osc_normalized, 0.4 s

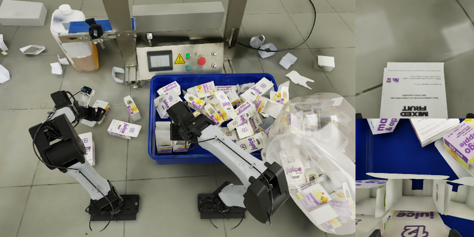R 259 -56 148, 40 11 -91, 5 -99 -9, 64. L 434 366 59, 64 -25 -72, -33 -94 2, 93. Camera -87 -17 875, 49 -3 -87, -2 -100 2

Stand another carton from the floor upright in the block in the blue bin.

[0.005, 0.001, -0.002, 0.000, 0.000, 0.000, -0.30, 0.080, -0.036, -0.088, 0.001, 0.005, 0.000, -0.99]
